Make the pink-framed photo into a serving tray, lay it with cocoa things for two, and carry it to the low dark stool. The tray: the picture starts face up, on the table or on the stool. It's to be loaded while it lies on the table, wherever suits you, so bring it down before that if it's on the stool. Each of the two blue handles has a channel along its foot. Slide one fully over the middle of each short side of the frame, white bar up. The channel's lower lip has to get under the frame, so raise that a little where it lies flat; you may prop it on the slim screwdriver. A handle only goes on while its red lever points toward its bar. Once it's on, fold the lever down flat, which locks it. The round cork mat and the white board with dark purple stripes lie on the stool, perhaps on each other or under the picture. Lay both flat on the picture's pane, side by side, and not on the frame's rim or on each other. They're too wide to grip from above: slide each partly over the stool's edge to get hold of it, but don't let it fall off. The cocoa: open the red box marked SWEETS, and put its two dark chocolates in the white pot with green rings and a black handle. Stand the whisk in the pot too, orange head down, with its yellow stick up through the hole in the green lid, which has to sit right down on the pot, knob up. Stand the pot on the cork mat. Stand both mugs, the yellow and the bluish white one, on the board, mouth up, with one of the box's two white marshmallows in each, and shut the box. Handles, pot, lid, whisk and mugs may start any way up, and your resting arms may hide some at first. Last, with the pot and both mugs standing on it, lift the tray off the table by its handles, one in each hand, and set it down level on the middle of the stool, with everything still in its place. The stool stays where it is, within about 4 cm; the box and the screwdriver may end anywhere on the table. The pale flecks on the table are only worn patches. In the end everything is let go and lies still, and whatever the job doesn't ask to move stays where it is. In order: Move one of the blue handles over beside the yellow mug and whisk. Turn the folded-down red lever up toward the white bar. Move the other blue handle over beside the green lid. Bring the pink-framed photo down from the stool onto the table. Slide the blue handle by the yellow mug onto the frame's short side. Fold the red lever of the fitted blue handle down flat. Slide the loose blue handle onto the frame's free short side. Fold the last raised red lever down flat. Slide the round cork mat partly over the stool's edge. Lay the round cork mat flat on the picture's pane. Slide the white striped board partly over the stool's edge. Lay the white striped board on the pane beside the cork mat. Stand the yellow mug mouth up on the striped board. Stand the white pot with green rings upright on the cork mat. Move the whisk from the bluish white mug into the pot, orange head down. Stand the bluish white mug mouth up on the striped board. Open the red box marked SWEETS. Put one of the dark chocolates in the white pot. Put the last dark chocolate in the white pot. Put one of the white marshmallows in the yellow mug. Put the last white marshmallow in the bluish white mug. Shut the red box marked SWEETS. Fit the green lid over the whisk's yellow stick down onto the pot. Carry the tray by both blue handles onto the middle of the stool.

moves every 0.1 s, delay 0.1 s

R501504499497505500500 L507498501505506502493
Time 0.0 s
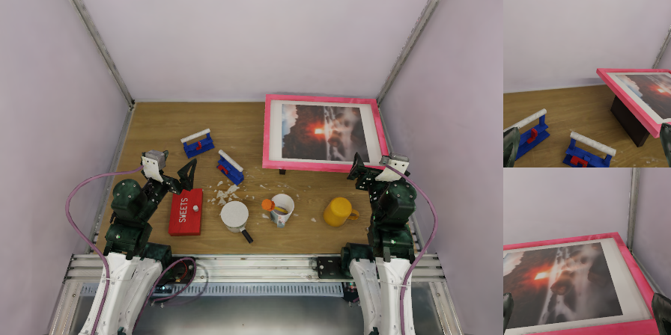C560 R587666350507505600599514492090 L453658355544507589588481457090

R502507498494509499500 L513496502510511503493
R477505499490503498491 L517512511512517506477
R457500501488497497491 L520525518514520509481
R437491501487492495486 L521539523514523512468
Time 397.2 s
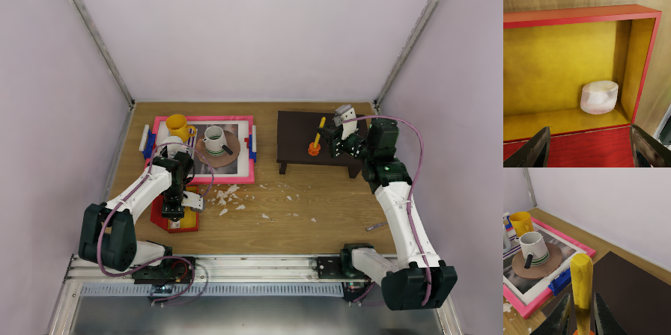C560 R553661372435524572575504566010 L438727332483597485505486401047

L496496492498502502500
L497497492497502502500
L497498493497501502500
L498499495
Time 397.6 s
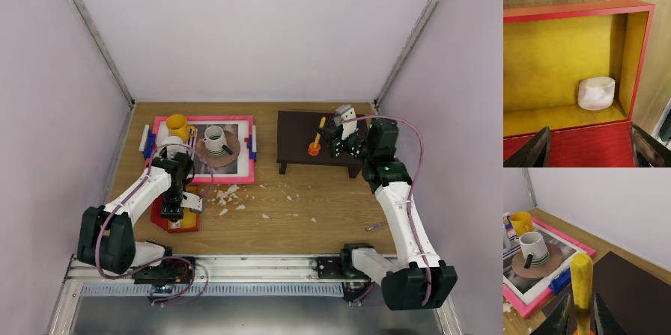C560 R553661372435524572575504566010 L438726331481597485503486401047

L499499497
hold
hold
hold
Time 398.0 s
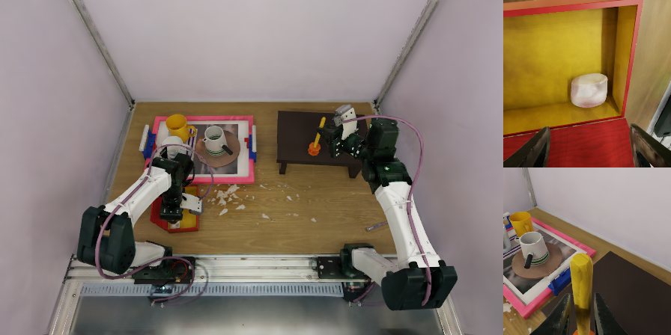C560 R553661372435524572575504566010 L437726330480597484503484401047

hold
L502503505502500499500
L503506508503500498500
L501514508503500498500
L500521507
L498526506501499499500
L498528505
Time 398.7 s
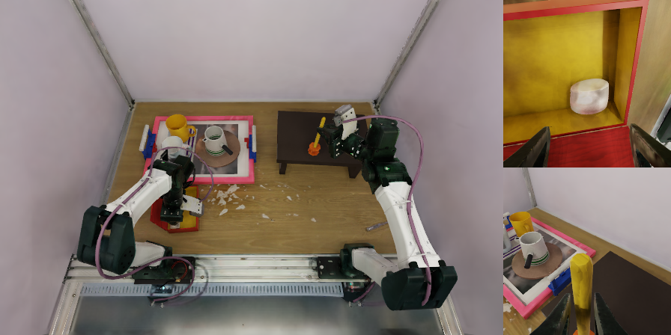C560 R553661372435524572575504566010 L437729329480597484502484401047

L498526507
L497525506
L498521506501499499500
L498519505
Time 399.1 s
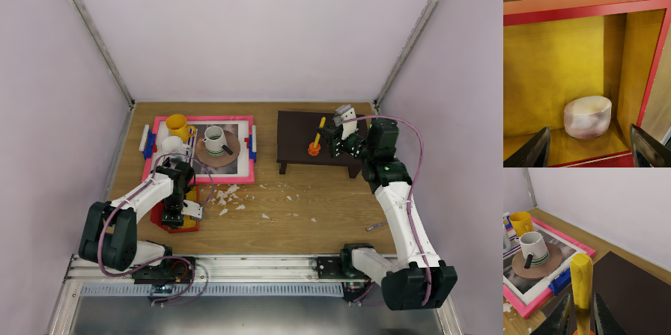C560 R553661372435524572575504566010 L436736328480597483502483401047

L498515505
L498512504
L498508503
L499507503
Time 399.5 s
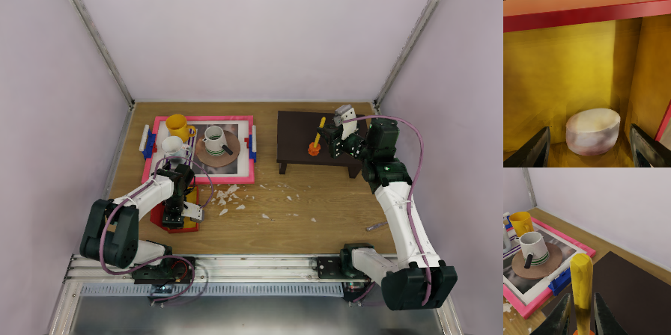C560 R553661372435524572575504566010 L436739328481597484502484401047

L499505503
L499505503
L499505503499499500495
L499505503499499500495
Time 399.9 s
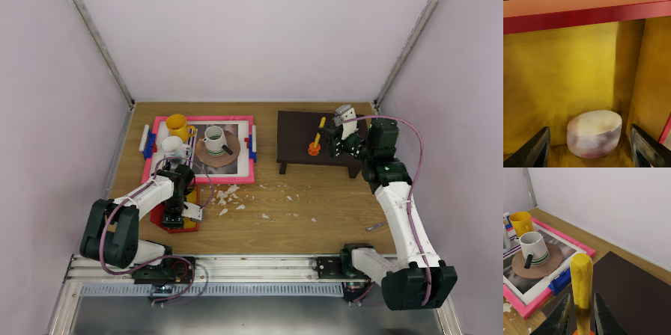C560 R553661372435524572575504566010 L436740328481597484502484401047

L499504502499499500494
L500502503500499499494
L500501502500500499494
L500501501500500500494
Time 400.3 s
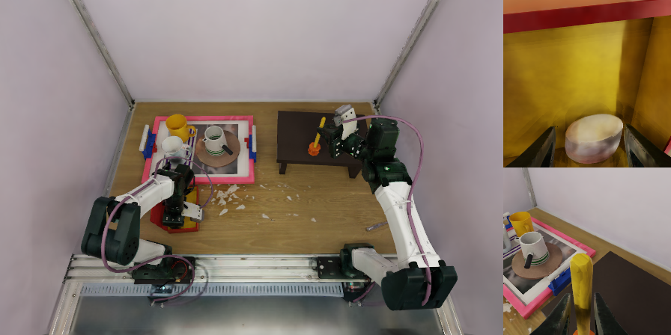C560 R553661372435524572575504566010 L436740328481597483503484401039

L500501500500500500494
L500501500499500500494
L500500499499500500494
L500500498499500500494
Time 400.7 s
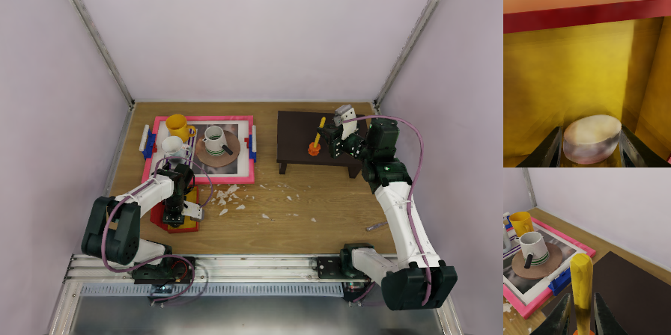C560 R553661372435524572575504566010 L436741329481597485503485401031

L500500497499500500494
L500500496498500500494
L500500496498500500495
L500500496498500500495
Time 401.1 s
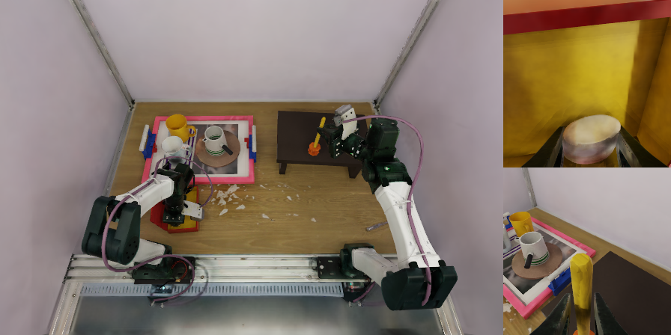C560 R553661372435524572575504566010 L435741330481597485503485401027

L500500496498500500507
L500500496
L500500496
L500500496
